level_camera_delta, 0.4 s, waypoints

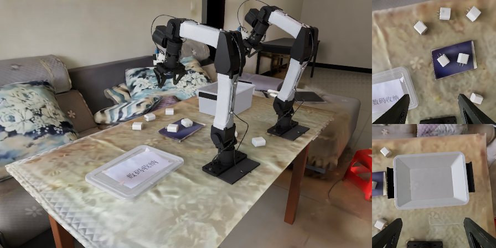R 303 242 1464, -34 88 34, 68 -2 73, 92. L -75 300 1139, -19 94 27, 77 -3 63, 72. Camera 553, 0 39 92, 100 0 0

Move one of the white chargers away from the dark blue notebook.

L556625606472518483499
